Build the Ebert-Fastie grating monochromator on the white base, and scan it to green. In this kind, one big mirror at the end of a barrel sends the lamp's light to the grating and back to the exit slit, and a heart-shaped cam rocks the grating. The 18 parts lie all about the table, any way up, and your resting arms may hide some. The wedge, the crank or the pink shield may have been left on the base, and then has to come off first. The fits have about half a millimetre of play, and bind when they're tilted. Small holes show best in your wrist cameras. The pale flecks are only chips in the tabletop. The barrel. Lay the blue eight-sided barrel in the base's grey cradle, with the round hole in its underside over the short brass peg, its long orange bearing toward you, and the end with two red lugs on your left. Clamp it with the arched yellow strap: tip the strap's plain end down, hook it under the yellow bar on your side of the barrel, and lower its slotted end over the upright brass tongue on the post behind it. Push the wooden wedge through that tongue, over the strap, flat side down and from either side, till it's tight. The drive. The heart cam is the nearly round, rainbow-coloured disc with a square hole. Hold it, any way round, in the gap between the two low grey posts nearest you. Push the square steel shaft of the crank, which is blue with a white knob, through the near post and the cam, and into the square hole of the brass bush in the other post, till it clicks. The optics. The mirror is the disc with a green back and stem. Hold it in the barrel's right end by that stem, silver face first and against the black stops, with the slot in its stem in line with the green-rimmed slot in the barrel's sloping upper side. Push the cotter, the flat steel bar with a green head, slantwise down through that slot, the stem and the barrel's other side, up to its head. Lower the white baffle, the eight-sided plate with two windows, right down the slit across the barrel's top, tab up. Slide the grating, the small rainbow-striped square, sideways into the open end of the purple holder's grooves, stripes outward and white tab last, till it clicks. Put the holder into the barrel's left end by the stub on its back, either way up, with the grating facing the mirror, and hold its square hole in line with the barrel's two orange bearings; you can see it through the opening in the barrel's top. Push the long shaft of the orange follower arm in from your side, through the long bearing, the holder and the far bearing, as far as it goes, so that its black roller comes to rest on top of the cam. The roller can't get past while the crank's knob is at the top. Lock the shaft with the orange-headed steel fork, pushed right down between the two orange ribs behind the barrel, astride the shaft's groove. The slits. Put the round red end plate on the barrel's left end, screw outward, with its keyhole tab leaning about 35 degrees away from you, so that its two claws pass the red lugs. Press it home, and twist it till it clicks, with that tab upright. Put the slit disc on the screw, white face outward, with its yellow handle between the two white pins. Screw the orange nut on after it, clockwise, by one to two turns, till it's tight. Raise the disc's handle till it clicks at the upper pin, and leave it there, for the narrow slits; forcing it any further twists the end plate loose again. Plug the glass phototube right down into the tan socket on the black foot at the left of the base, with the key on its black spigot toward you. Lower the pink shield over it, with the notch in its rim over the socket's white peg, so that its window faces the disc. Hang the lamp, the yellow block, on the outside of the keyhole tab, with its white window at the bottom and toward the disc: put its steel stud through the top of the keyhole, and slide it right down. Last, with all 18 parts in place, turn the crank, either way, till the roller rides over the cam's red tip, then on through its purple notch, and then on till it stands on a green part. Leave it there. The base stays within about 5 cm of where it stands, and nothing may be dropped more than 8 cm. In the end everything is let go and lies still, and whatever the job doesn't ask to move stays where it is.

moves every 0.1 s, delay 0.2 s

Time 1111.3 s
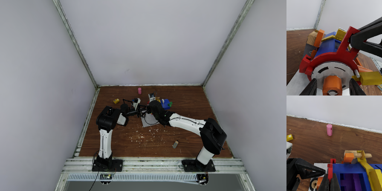C550 R510682381479544587597499523006 L507700379596501527525460412052

L498504499
L498503499
L498503499
L498504499
L499504499
L499503499
L498503499
L498503499
L498504499
L499504499
L499504499
L498504500
L498503500
L498504500
L499504499
L499504499
L499504499
L498504500
L498504500
L498504500
L499504499
L499503499
L499503499
L499504499
L499503499
L499503499
L499503499
L499503499
L498503500
L499503499
L499503499
L500503499
L499503500
L500503499
L500503499
L500502499
L499502500
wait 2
L500502499
L500502499
hold
L500501500499500501470
L500502500499500501470
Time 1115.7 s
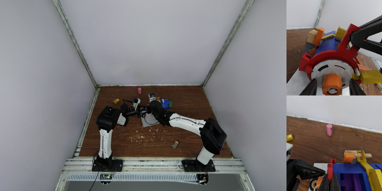C550 R510682381479544587597499523006 L507700379596501527525460412052

L500501499500501500484
L500500499500501500495
L500500499500501500495
L500500499500501500495
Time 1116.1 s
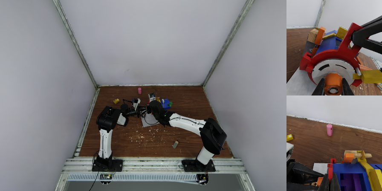C550 R510682381479544587597499523006 L507701379596501527526459412027

L500500499500501500505
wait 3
L501500499517501505500
L501500499534501509500
L501500499548501513500
L501500499555501515500
L501500499559501516500
L500500499561501517500
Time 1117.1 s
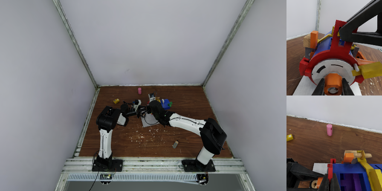C550 R510682381479544587597499524006 L507701379596501527527488405027

L500500499562501517500
L500500499562501517500
L500500499563501517500
L500500499567501518500
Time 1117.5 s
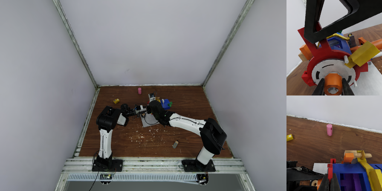C550 R510682381479544587597500524006 L507701380596501527524542413027

L500499498571501519500
L501499498573501519490
L501498497556502515490
L501498496537502509504
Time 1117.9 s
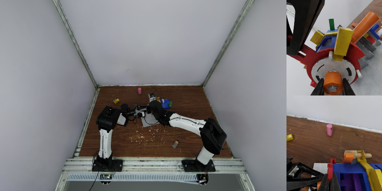C550 R510682381479544587597500524006 L506701381596501528514584447028

L501499497522502505500
L501498496516502504500
L501499496513502503500
L501499496512502503500
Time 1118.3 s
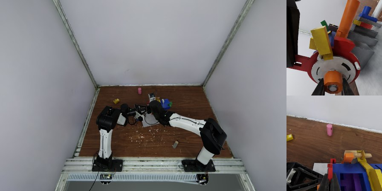C550 R510682381479544587597499524006 L506701381596501528507596473027

L501499497511502502500
L501499496511502502500
L501499496511502502500
L501499496511502502500
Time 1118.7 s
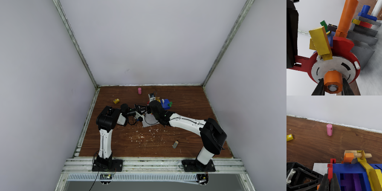C550 R510682381479544587597499524006 L506701381596501528506597475027

L501499497510502502500
L501499497510502502500
L501499497510502502500
R501500500500501500519 L501499496510502502521
R501500500500501500519 L501499496510502502521
R500499500500501500515 L500499498506501501514
R494488505504501505500
R491482508506500508500 L499500502
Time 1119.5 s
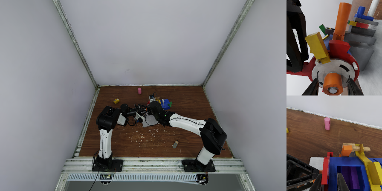C550 R513686379483550585597494523024 L506700380597500525504599484047

R491479510507501509500 L500500503
R490478511508500510500 L499501504496497499500
R490478511508500510500 L499501505493496499500
R490478511508500510500 L498501506493496499500
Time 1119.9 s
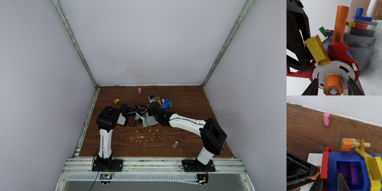C550 R513688378484553583597492524024 L506700380597500524503599487048

R490478511508500510500 L499501505493496499500
R490478511508500510500 L498501505493496499500
R490478510508500510500 L499501505493496499500
R491480510507500509500 L498501506494496499500
R492482509506500508500 L498501506494496499500
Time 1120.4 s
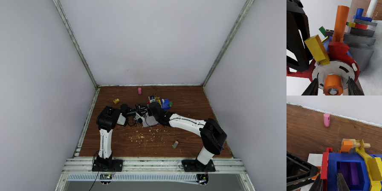C550 R513687378483552584597493524024 L506700380597500524503599486048

R493484508506500507500 L498501506494496499500
R492484507506500507500 L499501505494496499500
R493484507505500507500 L499501505494496499500
R494485507505500507500 L499500505494496499500
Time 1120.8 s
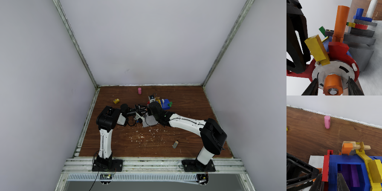C550 R512686379483550585597494524024 L506700380597500524503599485048

R494485507505500507500 L498501506494496499500
R493485507505500507500 L498501506494496499500
R493485507505500507500 L498501506494496499500
R493485507505500507500 L499501505494496499500
R493485507505500507500 L499500505495496499500
R493485507505500507500 L499501504495497499500
R493486506505500506500 L498501505496497499500
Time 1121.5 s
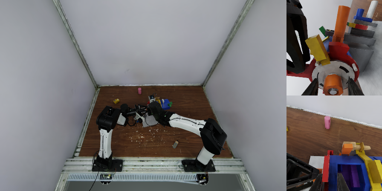C550 R512686379482550585597494524024 L506700380597500524504599484048

R494489505504500505500 L499501504496497499500
R496492503502500504500 L499501504497497500500
R497494503 L499500504497497500500
R497495502 L499500504497497500500
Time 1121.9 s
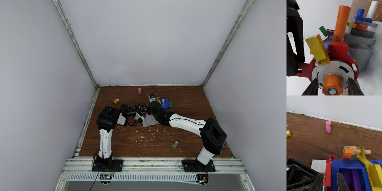C550 R511684380481547586597497523024 L506700380597500524504598483048

R497495502 L499500504497497500500
R497495502 L499500504497497500500
R497495502 L499500504497497500500
R497496502 L499500504497497500500
R497495501 L499500504497497500500
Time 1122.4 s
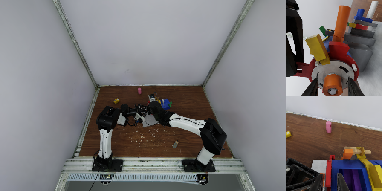C550 R511684380481547586597498523024 L506700380597500524504598483048

R497495501 L499499503
R497496501 L499498502
R497496502 L499497500
R497496502 L500497500
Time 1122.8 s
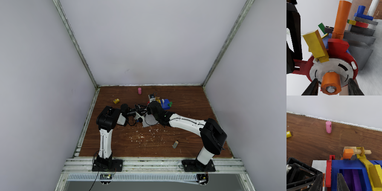C550 R511684380481547586597498523024 L506701381596501526504598481048

R497496502 L500497500
R497495502 L500496500
R497496502 L500496500
R500491493 L490496497
R502487484 L481496495
R505484477 L474495492
R507485471 L470490492503501498500
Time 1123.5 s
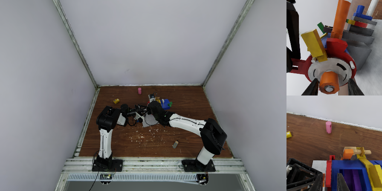C550 R511683380480546587597499523024 L505702380596502527504598479048

R509491472499499494500 L466482494503499498500
R511496476498498490500 L465473497504498498500
R512498479497497487500 L463465501505496498500
R512503482496495484500 L464463503504494498500
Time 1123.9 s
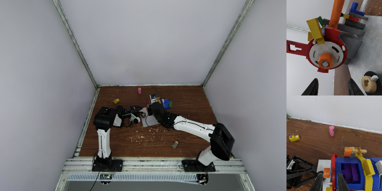C550 R511674373477543587597501525024 L495704380595503531505597476048

R511506484496494481500 L465467503501494498500
R510506486497492481500 L466470503498493498500
R507503489498493485500 L475477502498496498500
R506502489498492485500 L476477502497495498500
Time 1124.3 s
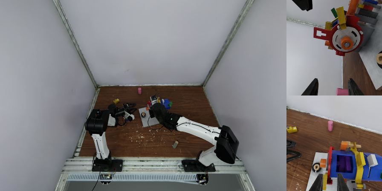C550 R515675368479549585595491529024 L482693382592500540508598481048

R505503488498491485500 L475475502495495497500
R505504487497489484500 L469469504495493497500
R504503489498491487500 L476473502496495497500
R504503489497490487500 L478472503495495497500
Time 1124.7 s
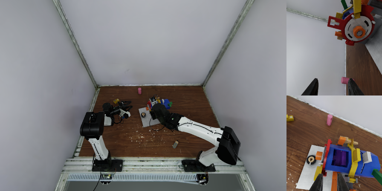C550 R517676366481553583591479535024 L473686384588499547512597479048

R505504488497490486500 L479470504494495496500
R506505487497489484500 L474462506495493495500
R505503490498491487500 L478465505497495496500
R505504489497490487500 L480463505496495495500
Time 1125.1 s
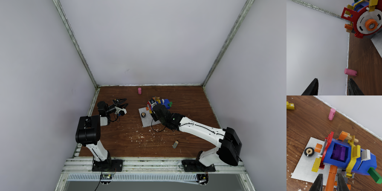C550 R519678363481558580585470542024 L465679385584499554517595475048

R506505489497489487500 L481462504494494494500
R507505488497488486500 L478455504494493493500
R506504490497490488500 L482461503496494495500
R507506489497490487500 L483460503495494494500
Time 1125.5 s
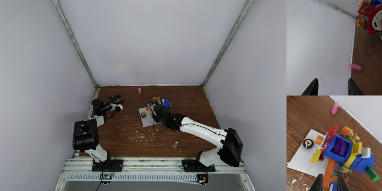C550 R521680361481562577578461550024 L458670386580498559523593472048

R508509489496489486500 L483460503493494492500
R510510488496488485500 L481453503493493491500
R509507489496490488500 L485458501496494493500
R509509488496490488500 L487457499495494492500
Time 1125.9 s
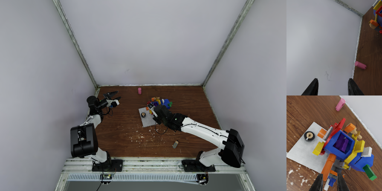C550 R523681358481565573568455557024 L453660387577497564530590468048

R510511487495489487500 L488457498493494491500
R512513486495488485500 L486450497493492490500
R511512488495490487500 L489456497495494492500
R512513488495490487500 L491456495494494491500
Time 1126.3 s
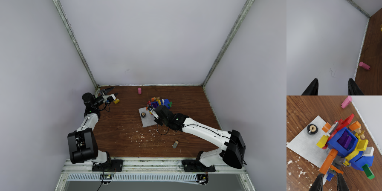C550 R524682355481569570558450564024 L449649387572495569539585465048

R513515487494489486500 L491457494493494490500
R514516485494488485500 L490450492492493488500
R513515487495490487500 L492456492495494491500
R514516486494489487500 L495455489494494490500
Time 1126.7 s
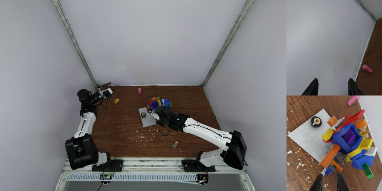C550 R526683353482572567547447570024 L446638387568494573548579462048

R515517485494488486500 L496457488493493489500
R516519483493487485500 L496451486492492487500
R514517485494489487500 L497457487495494490500
R514517484493488486500 L499458484494494488500
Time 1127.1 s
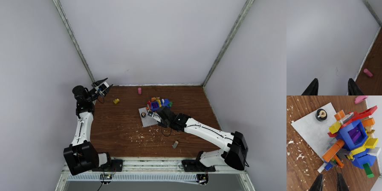C550 R529685350482576563535445576024 L445626384563493577557571460048

R516518483492487486500 L500460482492494486500
R517519482492486485500 L500456480491493485500
R519520479491484484500 L502450474492493484500
R520521477491483483500 L505450471491493483500
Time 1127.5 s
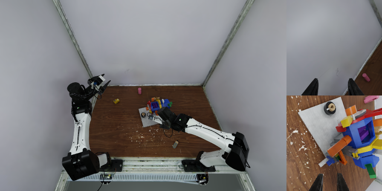C550 R532687347483579559522445581024 L444615381557492582568561459048

R519520479491484484500 L505461474491494484500
R520520477490483484500 L505466472489493483500
R521521475489481483500 L504469471487492481500
R519519478490484486500 L503476475490493484500
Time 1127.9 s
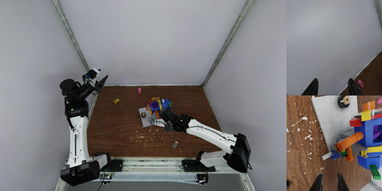C550 R535690343486584553504447585024 L446601373551490586578547459048

R521520475489482485500 L502477471490492483500
R522520473488480484500 L501481468488491482500
R525522469486477483500 L501484465485490480500
R526522467485476482500 L500488461484488480500
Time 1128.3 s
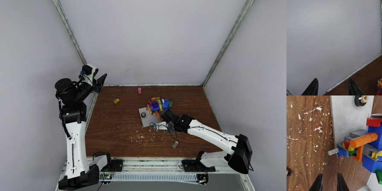C550 R539693339487588546486453587024 L447594366543493590587529460048

R527522465485475483500 L497501462482487481500
R527522464484474483500 L493512465480486483500
R528522463483474484500 L489529473478485487500
R528521463483474485500 L487539477477484490500
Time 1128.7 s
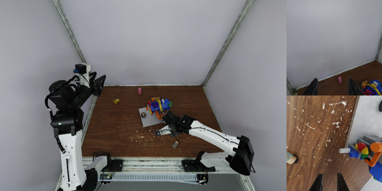C550 R545697333491593536463463585024 L449590355534500594594507466048

R523517469485480488500 L489532484483488494500
R521515470486482490500 L488532487485490498500
R520514471486483491500 L488536492486491501500
R522516469485482490500 L490539492486493503500
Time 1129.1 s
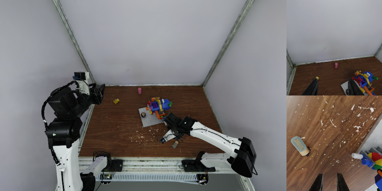C550 R549700327493596525443475578024 L447600347523518596597492478048

R523517469485482490500 L492542493486495505500
R522518468485482491500 L493541495488497506500
R523519468485482491500 L494542496489498507500
R520515472486486492500 L496529496493500507500
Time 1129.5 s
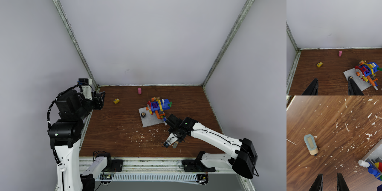C550 R553703322495598518431484571024 L444613346516535592599490487048

R516519478488490494500 L496527497495501507500
R513524483490494495500 L497528498496503508500
R512529485492496495500 L496536499494503508500
R509523487493497496500 L497523499497503507500
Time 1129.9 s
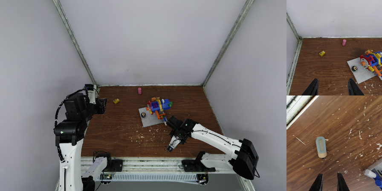C550 R556706319497599511423491563024 L443627345513548587599492489048

R506515489494497497500 L496522500498504507500
R506510490494498497500 L496525499498505506500
R507509489493498496500 L496534499497506506500
R509509487492498495500 L500521501500506505500
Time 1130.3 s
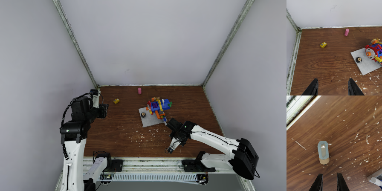C550 R556711318497599511422491562024 L441640345512557581599496488048

R510509486492498495500 L502519502502507504500
R510508486492498495500 L502519502503508504500
R510508486492498495500 L501527502502508503500
R510508486492498495500 L501518502503508503500
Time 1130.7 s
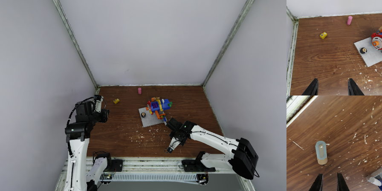C550 R556711319496599511422490562024 L440653343512565575599498486048

R510508486492498495500 L503512504505508502500
R510508486492498495500 L503507504507508502500
R510508486492498495500 L503508504506508502500
R510507487493498495500 L503506504506507501500
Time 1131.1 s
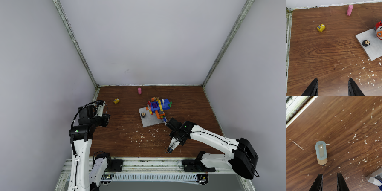C550 R556711318496599511422490562024 L439663342514569571598498482048

R509505489495499496500 L503501505507506501500
R506502494497499498500 L503499505507506501500
R504501496 L503498505507505501500
R503501497 L503498505506505501500
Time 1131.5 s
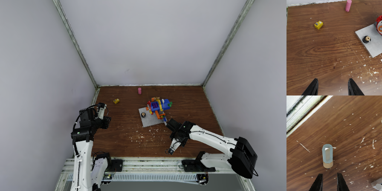C550 R557713316499600506421496561024 L439669341517570570598498479048

R502501497 L502498504506505501500
R502501497 L502498504506505501500
R502500497 L502496505506504501500
R502500497 L503493505506504502500
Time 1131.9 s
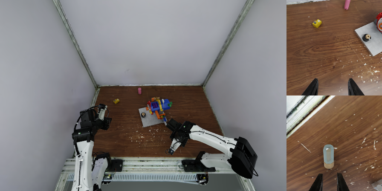C550 R558713316499600505421496561024 L439672341518570569597498477048

R502500497 L503490505507504502500
R502500497 L502490505507504501500
R502500497 L502490505507503501500
R502500498 L503491505506503501500
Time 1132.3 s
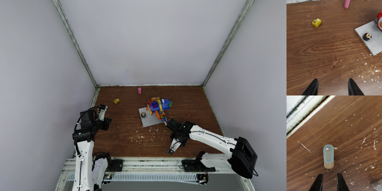C550 R558713316499600505421496561024 L439673341518570569597498476048

R502500499 L502491505506503501500
L502491505506503501500
L502491505506503501500
L502491505506503501500
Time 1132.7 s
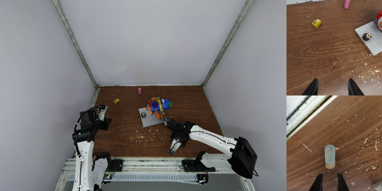C550 R558713315500600505421497561024 L439673341518570569597498476048

L502491505506503501500
L502491505506503501500
L502491505506503501500
L502491505506503501500
L502492504505503501500
L502494502503502501500
L501497501
L500498501
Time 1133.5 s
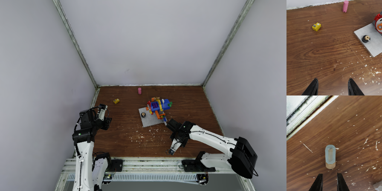C550 R558713315500600504421497561024 L440671342519567571597500474048

L500498501
L501498501
L501498500
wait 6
R507487506501500499523
R514474512501500499523
R511479512502500499513
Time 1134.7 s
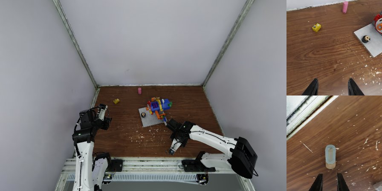C550 R558713315500600504421498561029 L440671342519567572596500474048

R504490509502498500500
R502503503501497499500
R501508502
R500510503
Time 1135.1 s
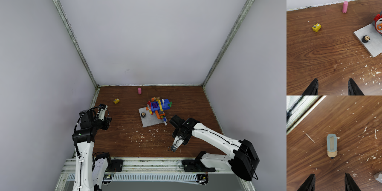C550 R562708318500600505422497563047 L440671342519567572596500474048

R498510504
R498509506
R497508506
R497505506
